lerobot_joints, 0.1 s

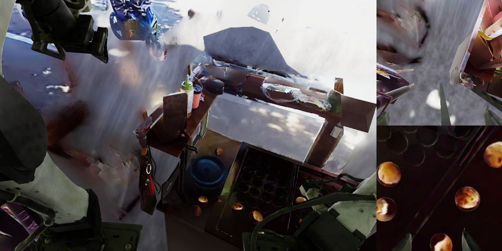R joints -53 130 24 20 -23 -65, 172 -347 -165, 36 19 -91, 23 -97 -11, 48. L joints 12 78 100 -84 7 12, 282 268 304, 48 -2 -88, -4 -100 1, 92. Camera -177 16 548, 73 3 -69, 6 -100 3
{"right_j1.pos": -53.3, "right_j2.pos": 130.5, "right_j3.pos": 24.4, "right_j4.pos": 19.6, "right_j5.pos": -23.2, "right_j6.pos": -64.5, "right_grip.pos": 52, "left_j1.pos": 11.7, "left_j2.pos": 78.3, "left_j3.pos": 99.5, "left_j4.pos": -84.0, "left_j5.pos": 7.2, "left_j6.pos": 12.3, "left_grip.pos": 100}

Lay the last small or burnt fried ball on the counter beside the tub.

{"right_j1.pos": -73.9, "right_j2.pos": 131.0, "right_j3.pos": 31.8, "right_j4.pos": 4.7, "right_j5.pos": -28.6, "right_j6.pos": -97.9, "right_grip.pos": 53, "left_j1.pos": 11.7, "left_j2.pos": 78.3, "left_j3.pos": 99.5, "left_j4.pos": -84.0, "left_j5.pos": 7.2, "left_j6.pos": 12.3, "left_grip.pos": 100}
